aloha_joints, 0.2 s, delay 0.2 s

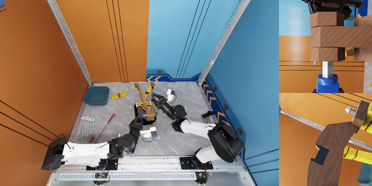R joints 35 84 36 66 -8 75, 340 -32 296, 69 66 28, 40 -4 -92, 29. L joints -81 58 30 30 -62 91, 192 52 279, 95 -32 2, 1 -1 -100, 22. Camera -129 51 876, 64 1 -76, 0 -100 -1
[-1.413, 1.008, 0.522, 0.530, -1.086, 1.591, 0.23, 0.619, 1.472, 0.628, 1.148, -0.137, 1.309, 0.31]

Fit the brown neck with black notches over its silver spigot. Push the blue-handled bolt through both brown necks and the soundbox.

[-1.419, 1.073, 0.540, 0.589, -1.084, 1.589, 0.00, 0.620, 1.471, 0.628, 1.148, -0.143, 1.317, 0.00]
